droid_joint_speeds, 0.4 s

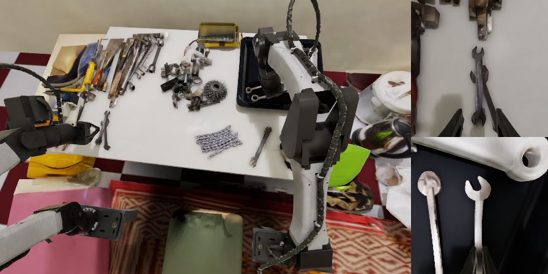R joints 13 146 126 -71 20 83, 490 -248 18, 8 -34 -94, -94 -33 4, 9. L joints 16 72 34 -24 8 14, 279 355 60, 49 -1 -87, 0 -100 1, 39. Camera 102 -84 618, 32 9 -94, 12 -99 -6

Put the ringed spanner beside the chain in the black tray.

[0.00, -0.04, -0.07, 0.04, 0.00, 0.00, 1.00, 0.00, 0.00, 0.00, 0.00, 0.00, 0.00, 0.59]
